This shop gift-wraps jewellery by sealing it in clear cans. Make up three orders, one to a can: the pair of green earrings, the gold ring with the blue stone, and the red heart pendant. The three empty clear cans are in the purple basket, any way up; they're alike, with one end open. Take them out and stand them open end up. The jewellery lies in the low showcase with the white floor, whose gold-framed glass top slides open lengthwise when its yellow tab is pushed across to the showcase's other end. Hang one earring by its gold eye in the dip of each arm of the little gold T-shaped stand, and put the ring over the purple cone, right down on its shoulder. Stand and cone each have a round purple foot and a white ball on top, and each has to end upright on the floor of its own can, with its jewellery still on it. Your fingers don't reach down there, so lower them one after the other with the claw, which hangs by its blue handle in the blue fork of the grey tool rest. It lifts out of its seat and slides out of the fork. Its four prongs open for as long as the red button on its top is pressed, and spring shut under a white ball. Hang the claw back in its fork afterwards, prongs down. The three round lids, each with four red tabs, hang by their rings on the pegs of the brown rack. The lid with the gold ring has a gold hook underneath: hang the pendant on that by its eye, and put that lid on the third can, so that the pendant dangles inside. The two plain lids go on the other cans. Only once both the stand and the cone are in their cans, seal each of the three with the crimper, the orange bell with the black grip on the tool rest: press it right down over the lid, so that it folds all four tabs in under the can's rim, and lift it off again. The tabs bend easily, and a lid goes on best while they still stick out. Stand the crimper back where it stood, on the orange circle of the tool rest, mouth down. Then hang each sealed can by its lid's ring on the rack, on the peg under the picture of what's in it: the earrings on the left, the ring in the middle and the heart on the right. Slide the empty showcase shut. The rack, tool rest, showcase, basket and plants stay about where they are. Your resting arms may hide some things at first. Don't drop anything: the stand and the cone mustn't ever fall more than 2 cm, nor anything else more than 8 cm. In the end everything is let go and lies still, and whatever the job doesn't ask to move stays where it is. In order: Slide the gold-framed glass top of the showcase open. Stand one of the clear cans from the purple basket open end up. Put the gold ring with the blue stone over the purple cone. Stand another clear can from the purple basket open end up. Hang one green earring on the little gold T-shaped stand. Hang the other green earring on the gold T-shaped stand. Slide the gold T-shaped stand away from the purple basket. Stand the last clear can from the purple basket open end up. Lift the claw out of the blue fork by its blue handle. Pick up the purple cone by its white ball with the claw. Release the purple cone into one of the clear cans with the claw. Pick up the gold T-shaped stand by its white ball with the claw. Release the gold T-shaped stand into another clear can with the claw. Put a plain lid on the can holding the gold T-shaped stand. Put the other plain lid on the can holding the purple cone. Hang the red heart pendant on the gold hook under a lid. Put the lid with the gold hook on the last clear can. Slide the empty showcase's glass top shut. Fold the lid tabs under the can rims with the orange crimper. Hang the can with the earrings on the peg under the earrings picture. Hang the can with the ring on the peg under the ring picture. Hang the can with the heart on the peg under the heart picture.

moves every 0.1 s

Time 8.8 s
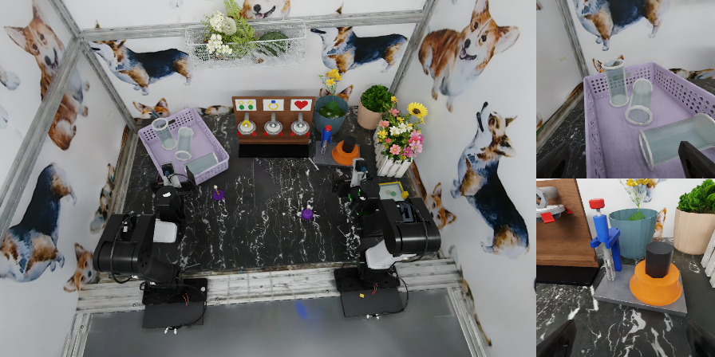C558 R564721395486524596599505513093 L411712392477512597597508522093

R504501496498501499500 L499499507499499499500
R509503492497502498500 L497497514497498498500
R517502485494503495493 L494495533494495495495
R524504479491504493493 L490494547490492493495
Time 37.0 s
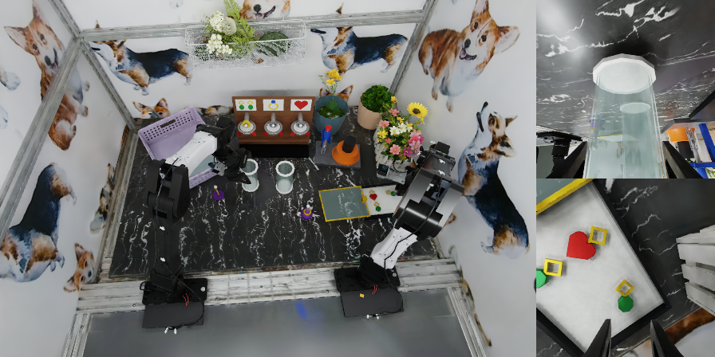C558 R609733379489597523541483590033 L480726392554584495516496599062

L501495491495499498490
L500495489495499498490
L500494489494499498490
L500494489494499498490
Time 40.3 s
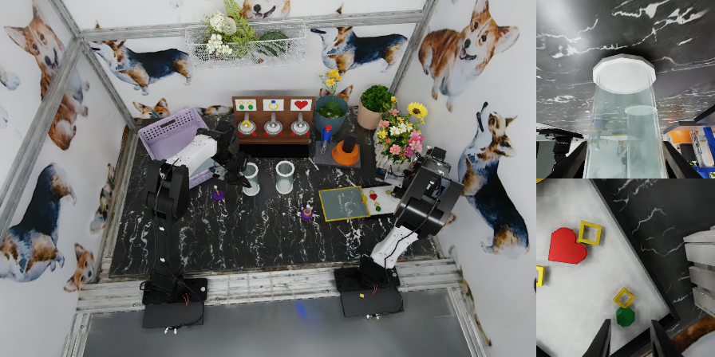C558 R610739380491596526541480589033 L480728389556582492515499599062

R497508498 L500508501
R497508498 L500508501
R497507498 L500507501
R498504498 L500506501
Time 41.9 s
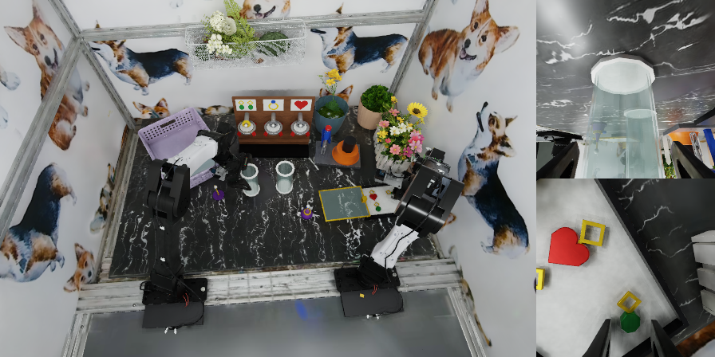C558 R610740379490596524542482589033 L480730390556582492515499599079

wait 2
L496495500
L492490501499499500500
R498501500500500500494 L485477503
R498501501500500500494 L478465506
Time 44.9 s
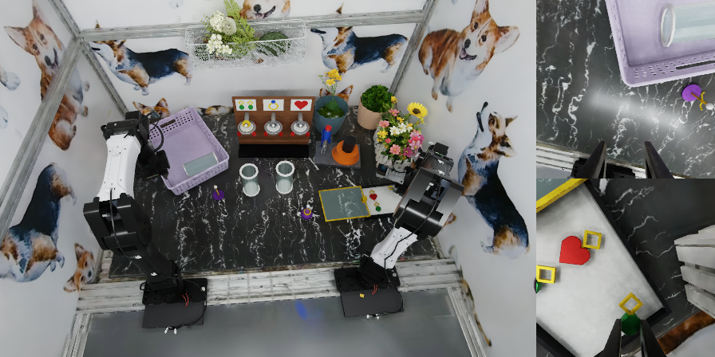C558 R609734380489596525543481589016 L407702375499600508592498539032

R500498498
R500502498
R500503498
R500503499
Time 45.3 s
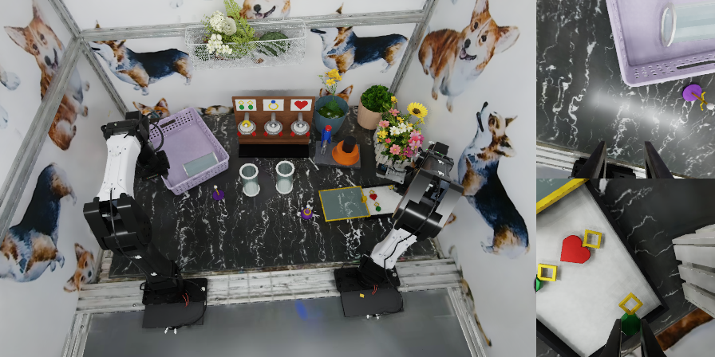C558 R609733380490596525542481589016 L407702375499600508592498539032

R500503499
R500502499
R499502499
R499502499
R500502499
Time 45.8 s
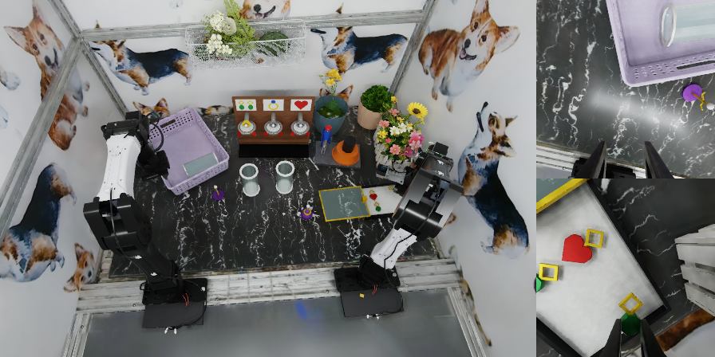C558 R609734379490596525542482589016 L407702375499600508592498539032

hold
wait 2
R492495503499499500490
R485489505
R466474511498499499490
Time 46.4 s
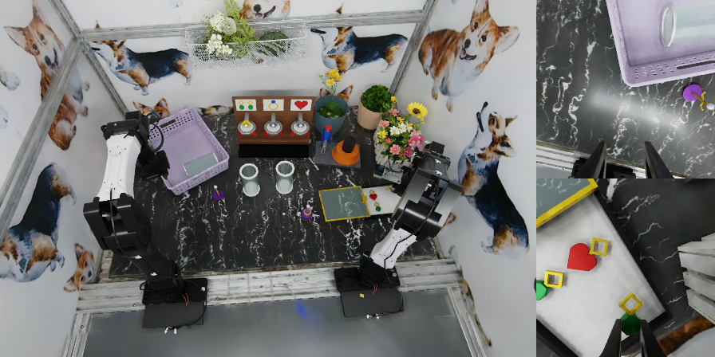C558 R605733380490597523540483590016 L407702375499600508592498539032

R454459516499500498490
R444447518500501497490
R441443515500504497490
R439447508498506497490
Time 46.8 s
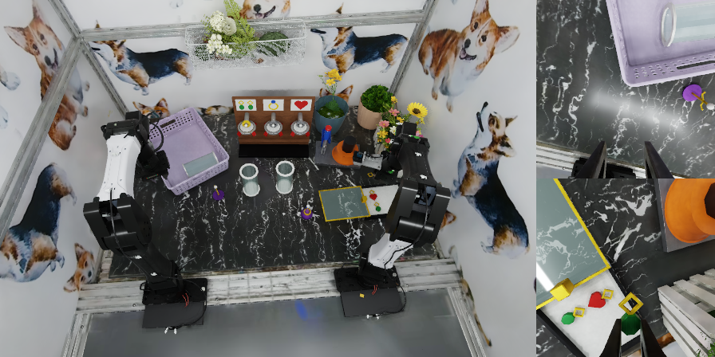C558 R585718387492597524533480592016 L407702375499600508592498539032

R439450505497508497490
R439453502498510497490
R440453500500512498490
R438456498502513498490
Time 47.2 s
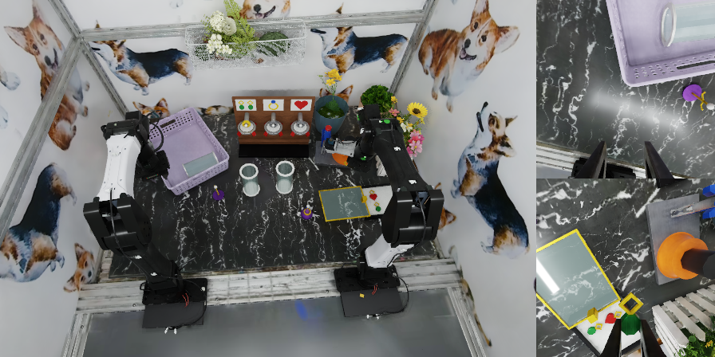C558 R562703389495597525532478592016 L407702375499600508592498539032

R437458498503514499490
R435464498505516500490
R435471500505518502490
R433482500506520503490
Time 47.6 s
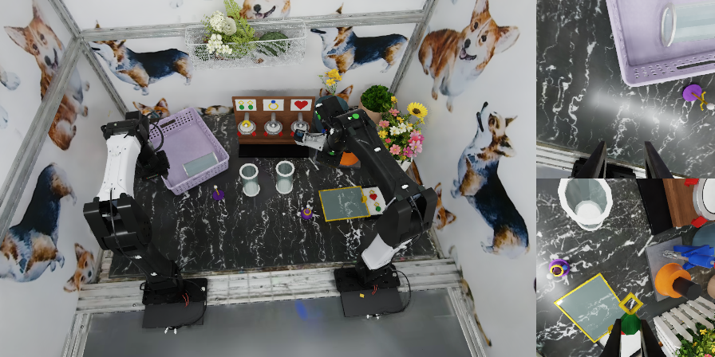C558 R537691386495595531537473589016 L407702375499600508592498539032

R431487501507521505490
R429495500508522507490
R427499501510523510490
R426508502511523512490
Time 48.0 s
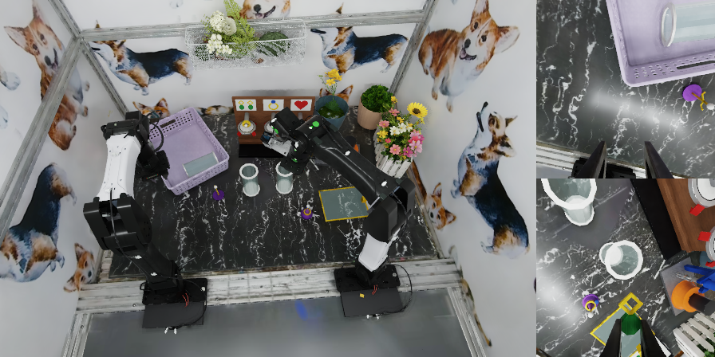C558 R512691381495593536549471582016 L407702375499600508592498539032

R424512505513524515490
R423518506513524518490
R422522507513524520490
R424530506512523521490
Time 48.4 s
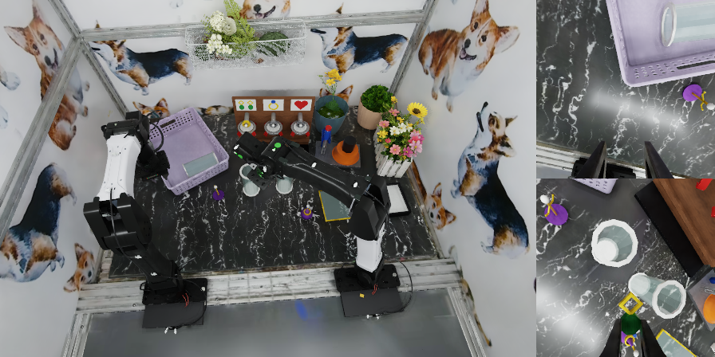C558 R491697377491590543562471573016 L407702375499600508592498539032

R425537504511523521490
R428544503510522521490
R429546502510522522490
R433547503509520522490
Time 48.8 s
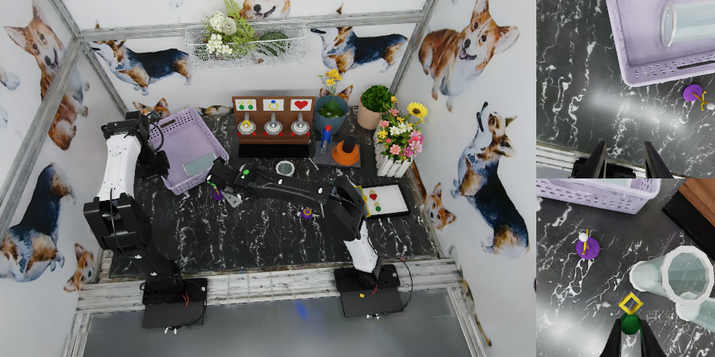C558 R468715372485585550578479559016 L407702375499600508592498539032

R436546504509520522490
R448539511508516519490
R459532516507514516490
R471517523507510513490
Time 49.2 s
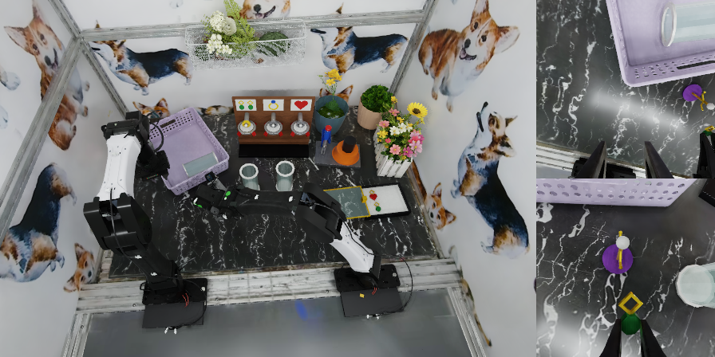C558 R455732370483583553586486549016 L407702375499600508592498539032

R477507526507508511490
R483500524507506509490
R486499521506505508490
R490498518505504506490
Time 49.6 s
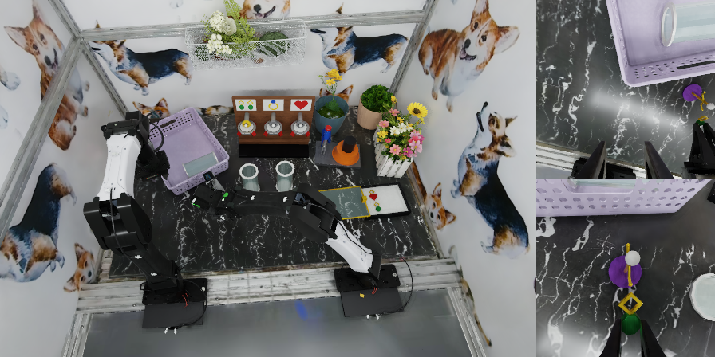C558 R452734373480581555588490547016 L407702375499600508592498539032

R492498515505504505490
R493498513504504504490
R493499513504504504490
R494499512504504503490
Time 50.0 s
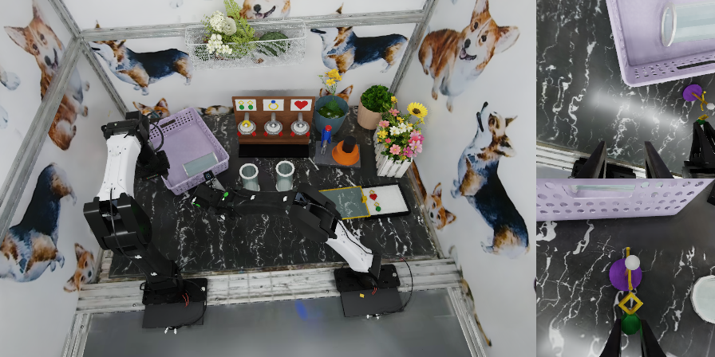C558 R451734373479580556588491546016 L407702375499600508592498539032

R494499512504503503490
R495498511504503503490
R497498508503502502490
R498497505
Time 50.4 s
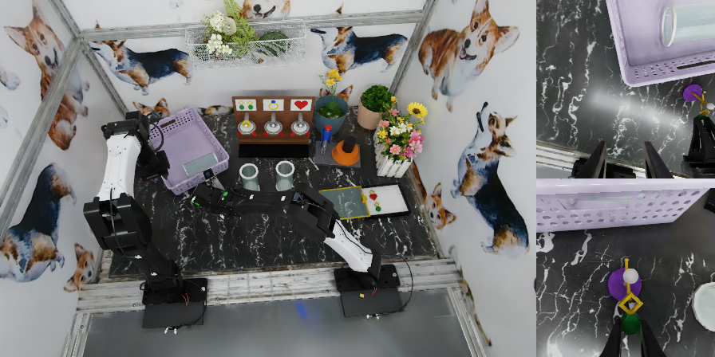C558 R450734376479578559589491544016 L407702375499600508592498539032

R498498502
hold
hold
hold
R501502499
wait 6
R501503499
R502506499499500499490
R502506499
R502506499
R502505499
R502505499
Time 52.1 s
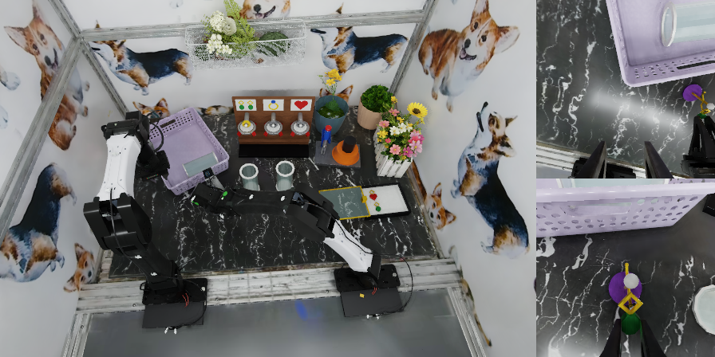C558 R450733377479577560590491543016 L407702375499600508592498539032

R502505499
R502504499
R501502499
hold
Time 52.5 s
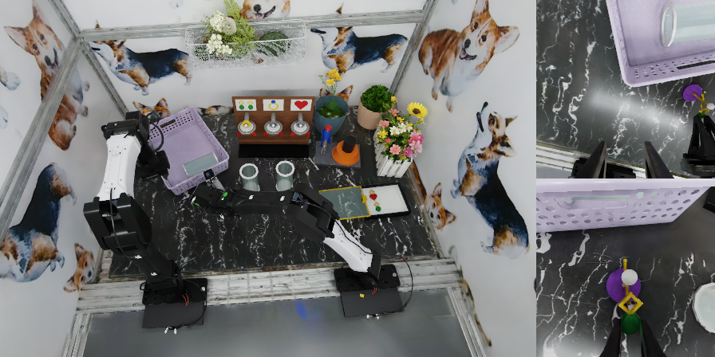C558 R450735376480578559590491543016 L407702375499600508592498539032

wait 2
R500502500
R500505500499500499490
R500507499
R500508499
R500504499
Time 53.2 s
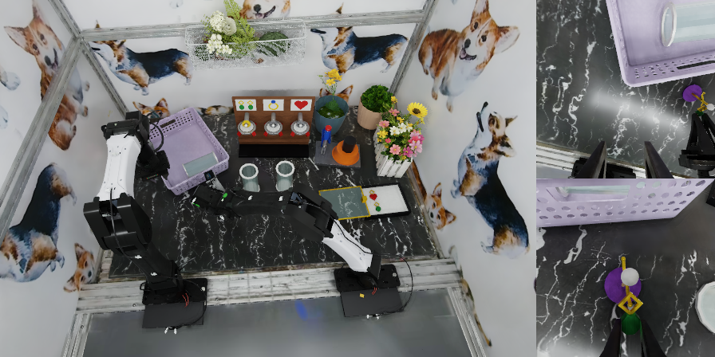C558 R451737376481578559590490543016 L407702375499600508592498539032

hold
hold
hold
R500500499499500499515
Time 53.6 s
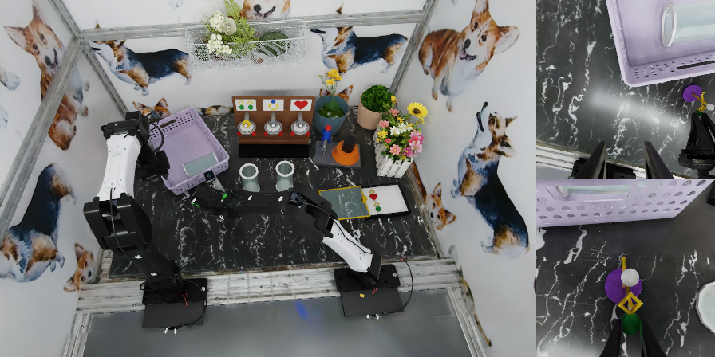C558 R450737376480578559590490543016 L407702375499600508592498539032

R500500499499500499515
R500500499499500499512
hold
hold
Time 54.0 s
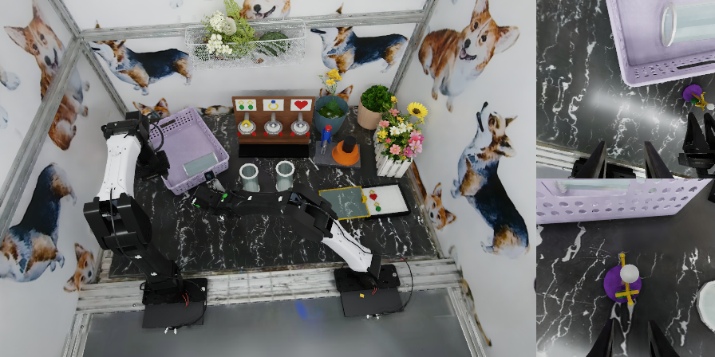C558 R451738376481579558590489543029 L407702375499600508592498539032

R499497500
R498498500
R499499500
R499498498
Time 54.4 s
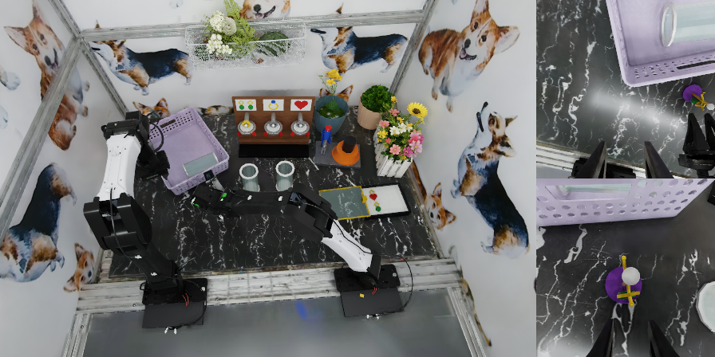C558 R450737376481579558590490543029 L407702375499600508592498539032

R500497495
R502489491
R504482487
R518476485500499499500 L508504504500497500500
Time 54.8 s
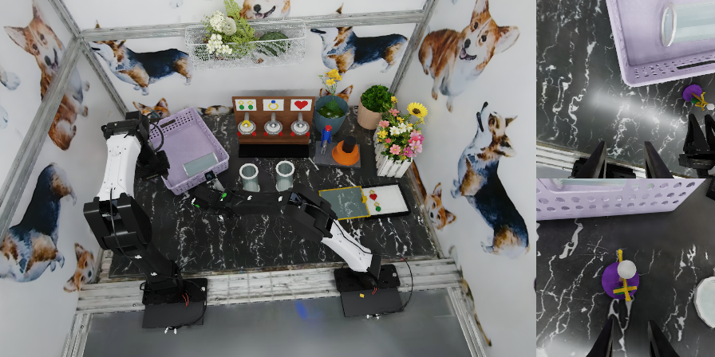C558 R452738375483580557590488543029 L407702375499600508592498539032

R531470484500498498500 L516508507500494499500
R554467488499498497500 L535519513498486498500
R566468494499497496500 L551527518498479497500
R575472497498496494500 L562534518497472497500
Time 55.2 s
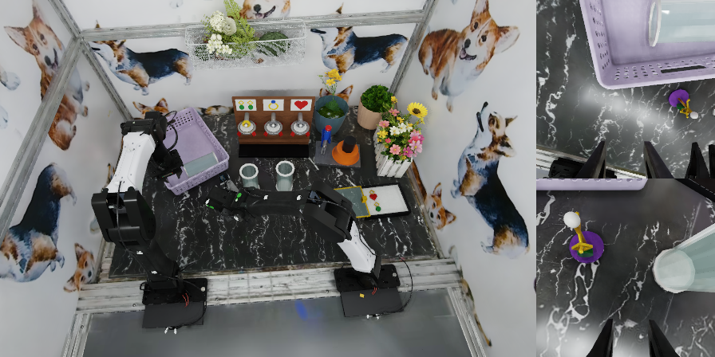C558 R469732371488583555588484544029 L418708379500600505588498548032

R578476501497496493500 L566536516497467497500
R577477498496496492500 L565534511498465498500
R577477494494495492500 L564533508498464498500
R578476491493495491500 L550525503499470498500
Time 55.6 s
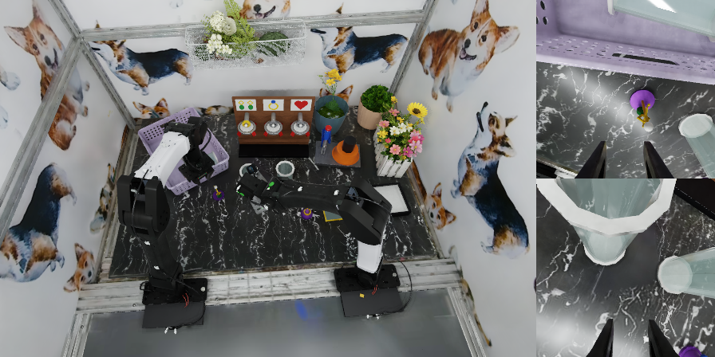C558 R494726373495586550587480544029 L440720382501600500572499569032

R580477489492495491500 L537519502499475499500
R581477485490496490500 L520509500500482499500
R581479482489496490500 L508504501500488500500
R581480479487497490500 L503501500500493500500
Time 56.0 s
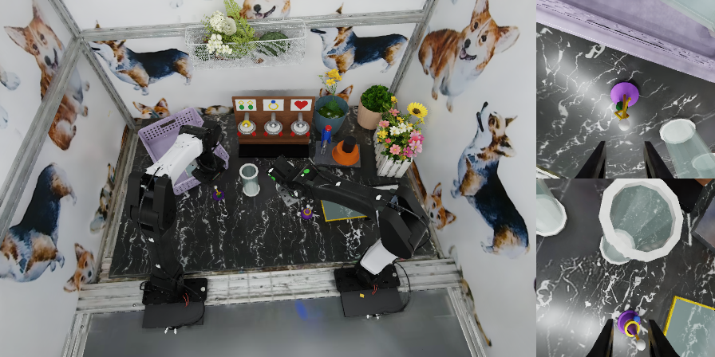C558 R519717373502590544587477543029 L447724383502600501560498580032

R582482476485498490500 L502500498499496500500
R582485473483500492500 L502500498
R581488471481501493500 L502500497
R576494471481503496500 L501500498
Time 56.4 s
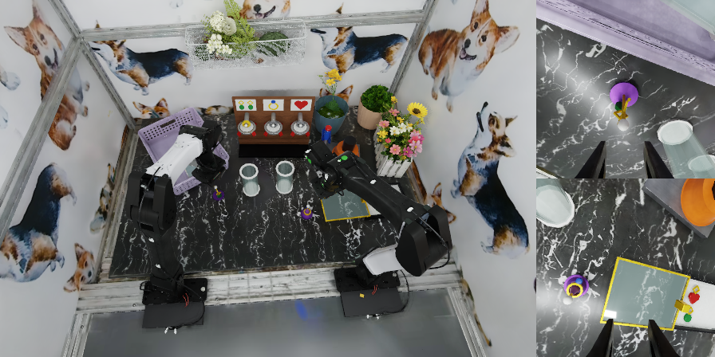C558 R547711370511595530590477538029 L447724383502600501558498582032

R569499473481503498500 L501500498
R561507478483504502500
R556513482485505505500
R552525487487506507500
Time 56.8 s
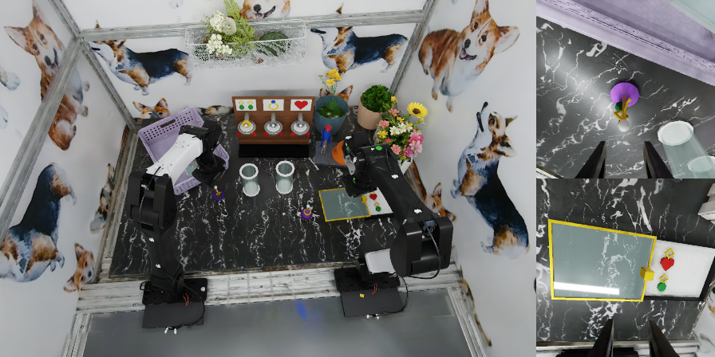C558 R570713367514598513595483526029 L447724383502600500557498582032

R550537490488507508500
R547548493490506510500
R546550499494506510500
R534540504499503508500
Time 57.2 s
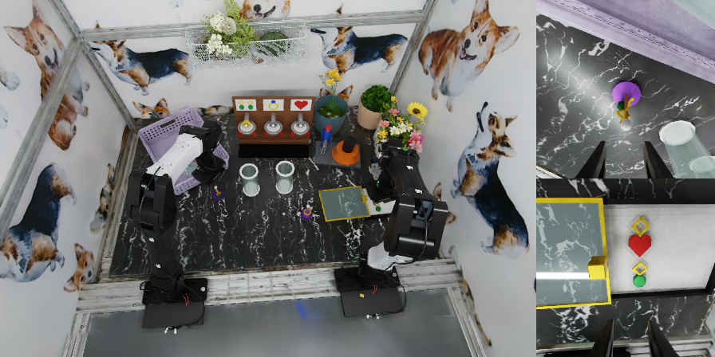C558 R589727365507600497599493511029 L447724383502600500557499582032

R522530506502500506500
R508516506504497504500
R500508504503496503500
R497504501502496502500
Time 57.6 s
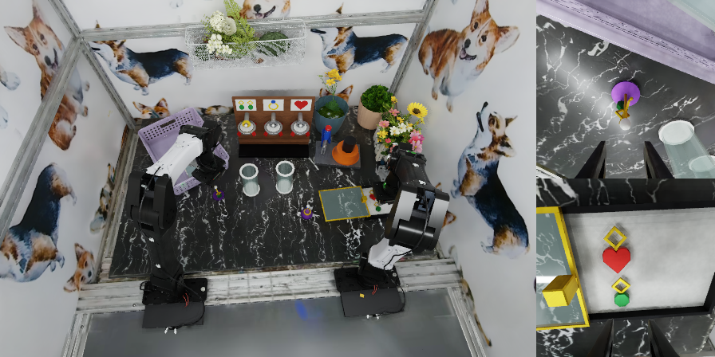C558 R594732367504600498599496509029 L447724383502600500557499582032

R496504498501497502500
R495503497500497502500
R495503496500497502500
R496502496
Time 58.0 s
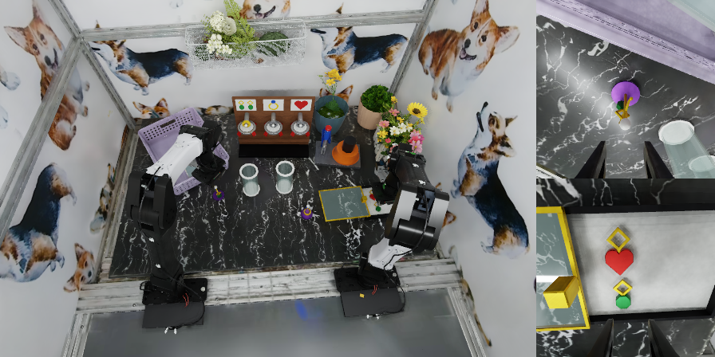C558 R593733367503600498599497511029 L447724383502600500557499582032

R497501497
hold
R500498501
R500498501
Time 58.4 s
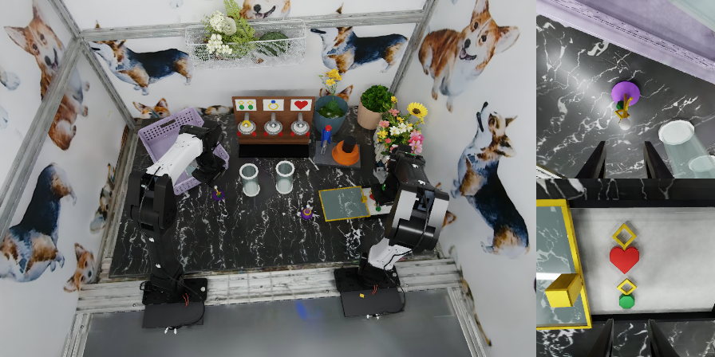C558 R593733366502600498599498513029 L447724383502600500557499582032

R500498501
R500498500
hold
hold
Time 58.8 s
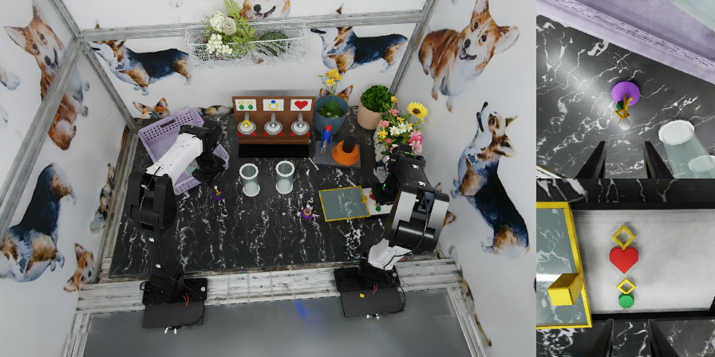C558 R593733366503600499599498513029 L447724383502600500557499582032

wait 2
R499502500 L500503500
R499505500 L500506500
R498510500 L500512500
R498514501 L500518500
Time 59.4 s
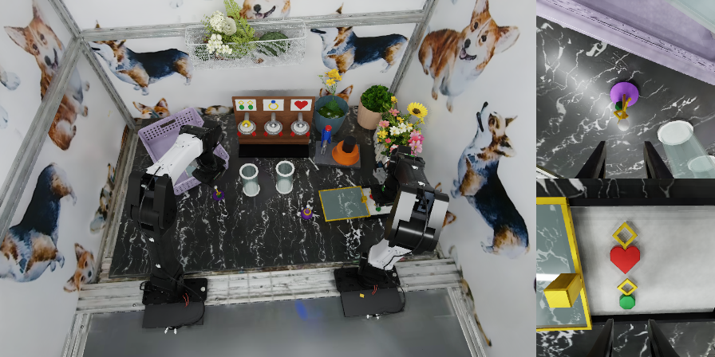C558 R593734366502600499599498513029 L447724383502600501557498582032

R498516501 L499522499
R499517503 L500523499
R499516503 L500518501
R500515504 L500515501
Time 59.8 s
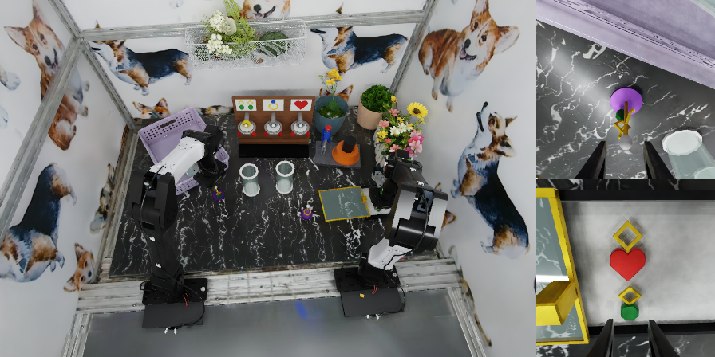C558 R592738365503600500599497513029 L447729383502600500557499582032

R500512503 L500510501
R500509503 L500508499
R499507502 L500507499
R499506501 L499506498
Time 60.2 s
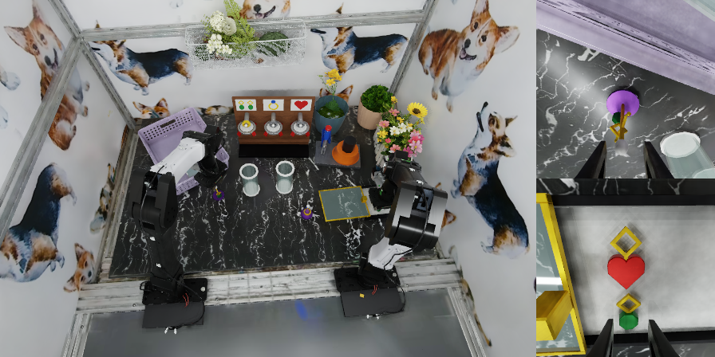C558 R593739366503600501599497513029 L447730384502600501557498582032

R499506500 L499506497
R499506499 L499506497
R498506499 L499505498
R498505499 L499503499
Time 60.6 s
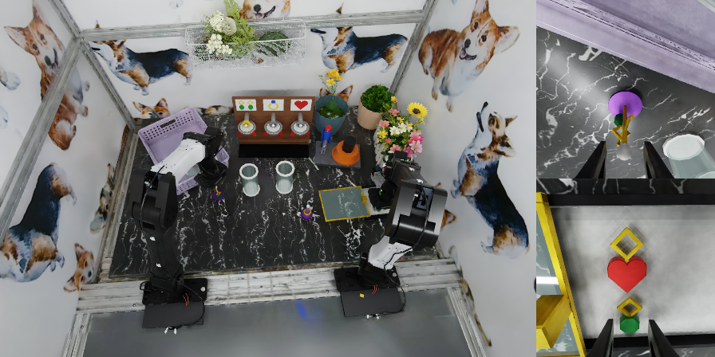C558 R592741366503600500599497513029 L447731383502600500557499582032

R499502500
hold
hold
hold
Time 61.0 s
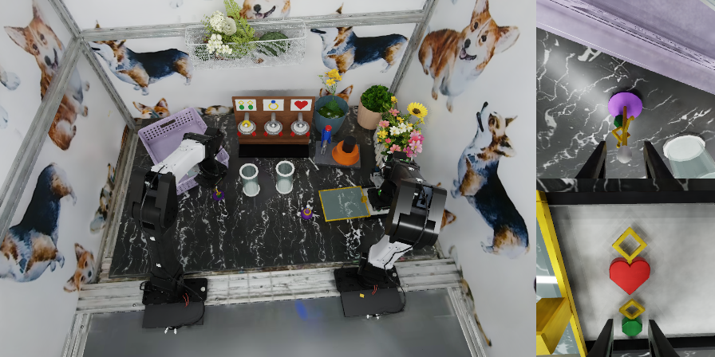C558 R592741366502600499599498512029 L447732383502600500557499582032

R501499500500500500477 L500500500500500500474
R501499500500500500477 L500500500500500500474
R501499500500500500489 L500500500500500500488
R501499500500500500492 L500500500500500500495
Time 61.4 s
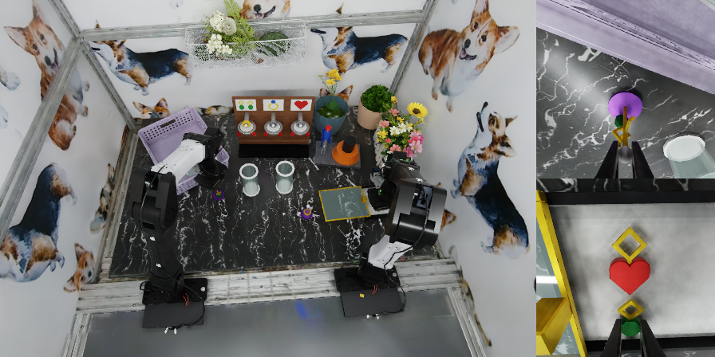C558 R592741366502600499599498512016 L447732383502600500557499582011

R501499500500500500492 L500500500500500500495
R501499500500500500492 L500500500500500500495
R500497501 L500499500
R500495501 L500498500
R500488501 L500496500
R501480501 L500493499
R500478501 L503492496501502500490
R500478499 L505490493500503500490
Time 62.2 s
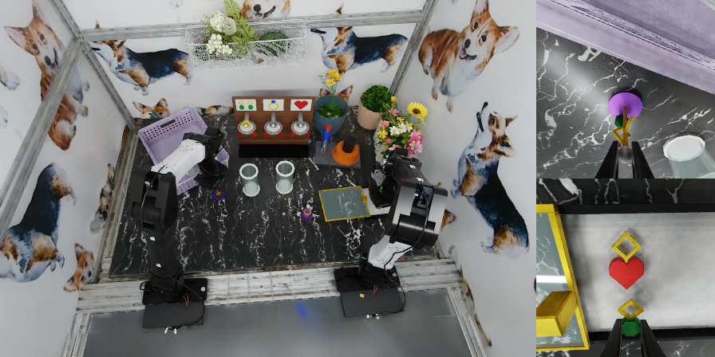C558 R592737367502600499599498512015 L447732383502600500557499582011

R499483498 L510490486500506500490
R499488497 L514490479500509500490
R499492498 L516490473501511500490
R500493499 L517490472501511500490
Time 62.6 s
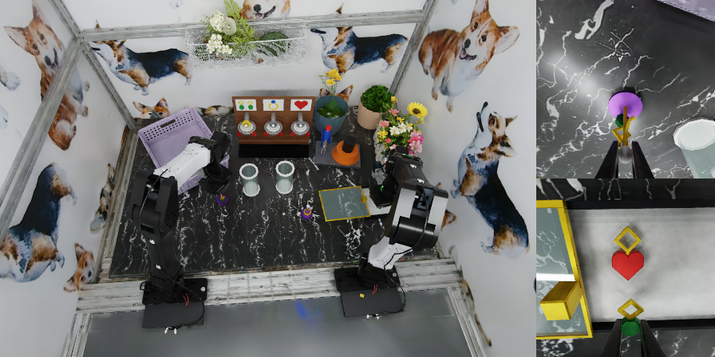C558 R592736366502600498599498512015 L452732377501600499564500577011

R500493501 L517490474502511499490
R500493501 L517490477502511499490
R500493501 L517490477503512498490
R500495502 L518490477503512498490
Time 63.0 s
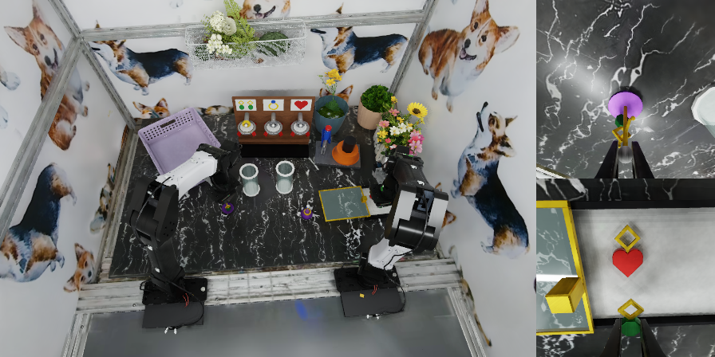C558 R592734366502600499599498512015 L457732368501600497573501568011

R500498501 L519490477503514498490
L519490478503517498490
L519490479503520498490
L519490478503523497490
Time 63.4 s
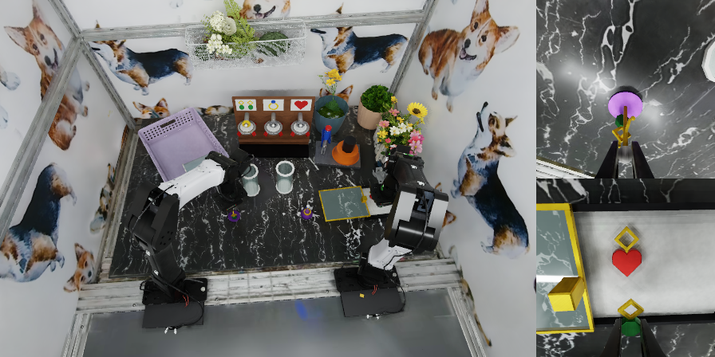C558 R592734367503600499599497512015 L464731360500600497584502554011

L519490478503525497490
L519490477503526497490
L518490479503528497490
L517490480503529497490
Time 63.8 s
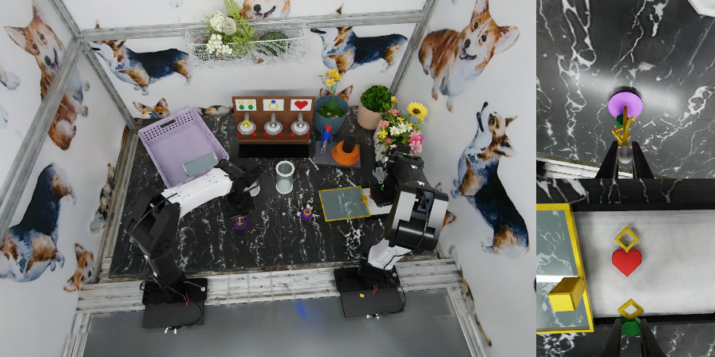C558 R592734367503600499599497512015 L469731352500600496595501530011

L514490485503533497490
L511491489503537497490
L507491495502542496490
L503491498502547496490
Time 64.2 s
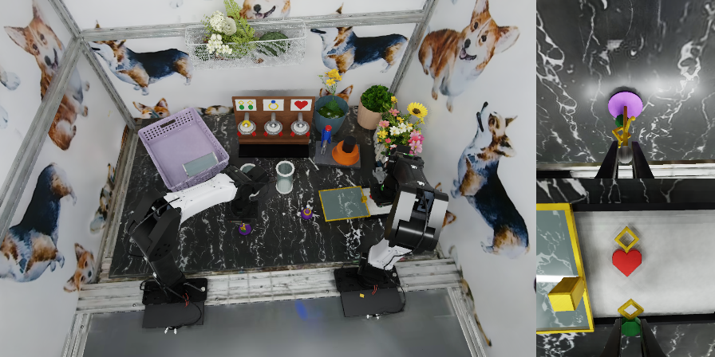C558 R592734367503600499599497512015 L472731349500600496600500494011

L502491500502551496490
L502491500502553497490
L502491500502554497490
L502491500502555497490
